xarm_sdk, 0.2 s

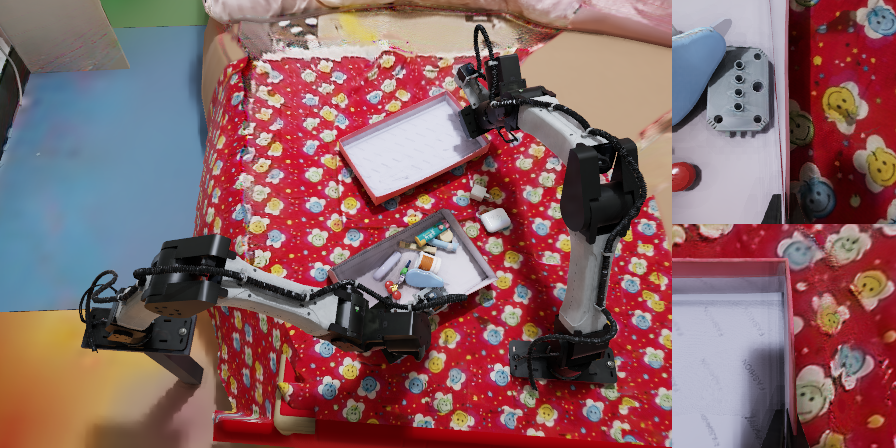R 512 -235 60, 47 25 -85, 52 -85 4, 2. L 34 -110 44, 33 -49 -81, -84 -54 -1, 4. Camera -249 13 1023, 45 3 -89, 7 -100 1
right.set_servo_cartesian([512.3, -234.7, 60.3, 177.0, -32.1, 33.0])
right.set_gripper_position(18)
left.set_servo_cartesian([33.6, -110.2, 44.4, -179.5, -36.3, -57.2])
left.set_gripper_position(32)

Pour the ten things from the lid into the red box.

right.set_servo_cartesian([518.8, -235.3, 43.5, 179.3, -32.8, 31.3])
right.set_gripper_position(2)
left.set_servo_cartesian([34.5, -110.4, 40.5, -180.5, -35.8, -56.6])
left.set_gripper_position(0)
